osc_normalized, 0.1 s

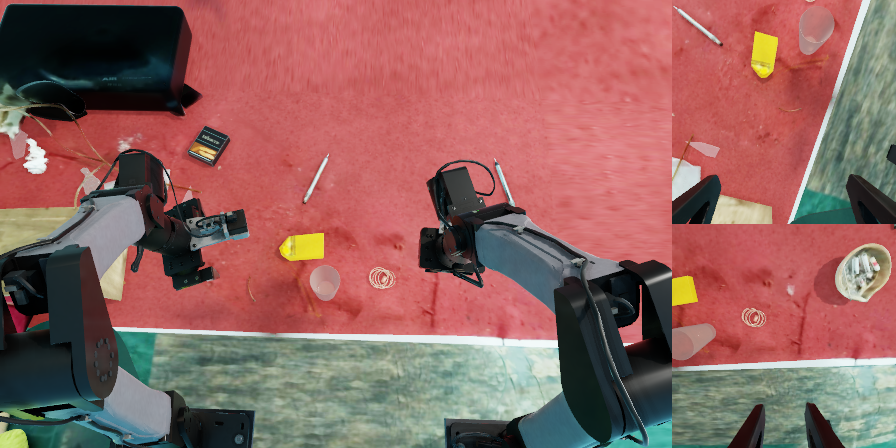R 300 -154 285, 16 0 -99, -5 -100 -1, 31. L 294 251 297, 11 -30 -95, -96 -28 -2, 91. Camera 50 21 1105, 35 1 -94, 4 -100 0

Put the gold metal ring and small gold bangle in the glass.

[0.014, 0.032, -0.052, 0.007, 0.006, -0.003, 0.34, 0.000, 0.000, 0.000, 0.004, 0.002, -0.003, -1.00]
